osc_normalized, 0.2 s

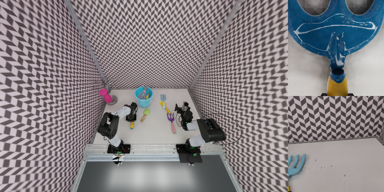R 378 -308 137, 99 -8 -11, -8 -100 -2, 93. L 248 210 31, -3 2 -100, 2 -100 -2, 22. Camera -113 67 888, 64 1 -77, 0 -100 -2

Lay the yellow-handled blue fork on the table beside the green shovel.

[0.000, 0.000, 0.000, 0.000, 0.000, 0.000, -1.00, 0.000, 0.002, -0.015, -0.001, 0.001, 0.004, 1.00]
